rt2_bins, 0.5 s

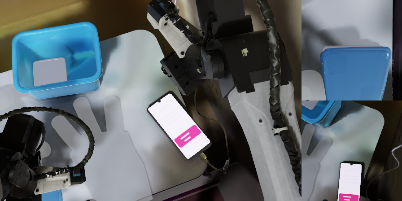R 306 -201 263, 47 22 -86, 44 -90 1, 45. L 198 121 58, 0 1 -100, -100 10 0, 82. Camera 22 -67 878, 34 -11 -93, -27 -96 1

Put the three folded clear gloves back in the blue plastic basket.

0 128 128 128 128 128 128 132 128 128 111 127 127 126 31
